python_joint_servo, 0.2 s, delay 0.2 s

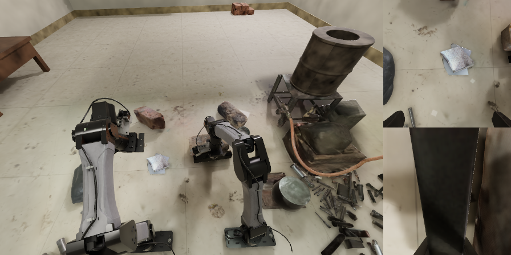R joints 15 118 90 -61 1 -82, 378 -104 52, 1 0 -100, 99 12 1, 30. L joints 12 77 99 -84 7 12, 282 252 315, 47 -1 -88, -2 -100 0, 92. Camera -87 16 826, 66 -1 -75, -4 -100 -2
right.servo_j([0.270, 2.055, 1.571, -1.063, 0.014, -1.426])
right.gripper.move(0.030)
left.servo_j([0.212, 1.350, 1.733, -1.459, 0.130, 0.207])
left.gripper.move(0.092)

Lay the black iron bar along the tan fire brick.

right.servo_j([0.271, 2.064, 1.520, -1.028, 0.023, -1.405])
right.gripper.move(0.000)
